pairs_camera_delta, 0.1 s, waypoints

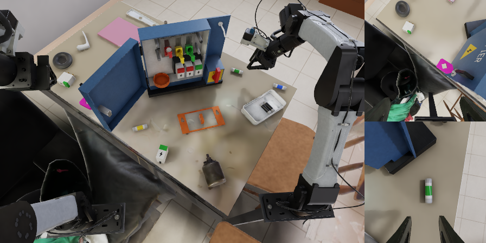R 261 -219 820, -50 23 84, 39 -80 45, 38. L -333 -91 480, -7 0 100, 100 -6 7, 92. Camera 693, 2 -47 -88

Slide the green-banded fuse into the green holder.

R: position x=-4 y=-3 z=+12 rotation rx=+0.4 ry=+0.1 rz=-2.5 grip=+1 | L: position x=+0 y=+0 z=+0 rotation rx=+0.1 ry=+0.0 rz=+0.0
